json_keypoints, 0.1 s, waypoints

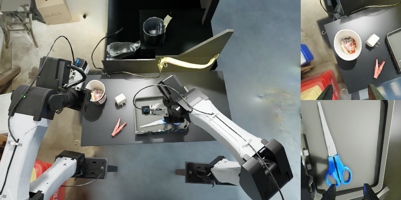R 224 -76 87, 16 16 -97, 98 12 18, 39. L 225 222 221, 38 -9 -92, -25 -97 -1, 49. Camera 0 -5 876, 32 0 -95, 5 -100 1
{"right": {"points": [203.8, -94.2, 203.7, 194.9, -79.0, 81.4, 252.3, -72.0, 92.3]}, "left": {"points": [179.5, 233.0, 331.8, 216.1, 189.0, 220.8, 233.5, 256.0, 221.5]}}

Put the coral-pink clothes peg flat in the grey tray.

{"right": {"points": [223.8, -158.2, 204.7, 225.9, -118.0, 86.7, 290.1, -134.3, 101.8]}, "left": {"points": [158.7, 198.6, 280.6, 187.3, 153.9, 168.1, 209.8, 215.5, 168.5]}}
